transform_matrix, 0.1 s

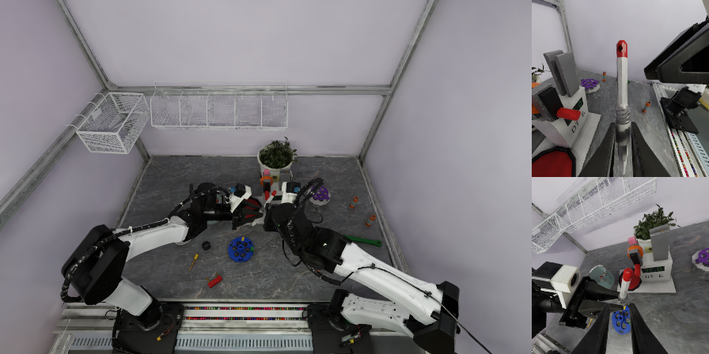R 251 -84 289, 84 35 -42, 16 -89 -43, 27. L 274 -41 220, 12 -97 -20, -97 -15 16, 18. Camera -132 -64 886, 64 0 -77, 0 -100 0
right matrix: 0.524 0.159 0.836 0.251 -0.295 -0.888 0.354 -0.084 0.799 -0.432 -0.418 0.289; gripper: 0.027
left matrix: 0.188 -0.975 0.118 0.274 -0.175 -0.152 -0.973 -0.041 0.966 0.162 -0.199 0.220; gripper: 0.018

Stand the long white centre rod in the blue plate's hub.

right matrix: 0.525 0.159 0.836 0.251 -0.294 -0.888 0.354 -0.084 0.799 -0.431 -0.419 0.289
left matrix: 0.154 -0.981 0.114 0.276 -0.150 -0.138 -0.979 -0.045 0.977 0.133 -0.169 0.230; gripper: 0.000
